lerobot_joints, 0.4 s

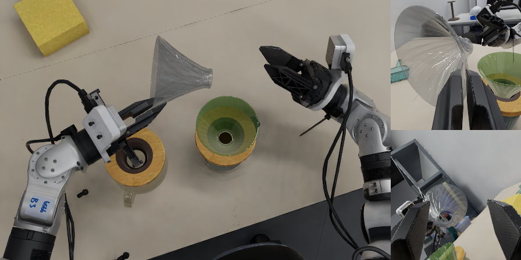R joints -42 -36 -3 31 77 33 60, 375 -127 206, 52 75 41, 74 -15 -65, 55. L joints -55 61 -37 5 -62 -1 -44, 342 46 214, 34 -94 -5, -93 -33 -14, 4. Camera 102 50 925, 26 -6 -96, -23 -97 0
{"right_j1.pos": -42.1, "right_j2.pos": -36.2, "right_j3.pos": -2.8, "right_j4.pos": 31.3, "right_j5.pos": 76.7, "right_j6.pos": 32.9, "right_j7.pos": 59.5, "right_grip.pos": 65, "left_j1.pos": -55.0, "left_j2.pos": 61.2, "left_j3.pos": -37.0, "left_j4.pos": 4.8, "left_j5.pos": -61.9, "left_j6.pos": -1.2, "left_j7.pos": -44.2, "left_grip.pos": 5}

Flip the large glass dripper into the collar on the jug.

{"right_j1.pos": -44.9, "right_j2.pos": -45.4, "right_j3.pos": -4.3, "right_j4.pos": 41.1, "right_j5.pos": 77.4, "right_j6.pos": 38.7, "right_j7.pos": 69.2, "right_grip.pos": 66, "left_j1.pos": -54.7, "left_j2.pos": 70.3, "left_j3.pos": -34.7, "left_j4.pos": 9.6, "left_j5.pos": -56.1, "left_j6.pos": -9.8, "left_j7.pos": -59.0, "left_grip.pos": 0}
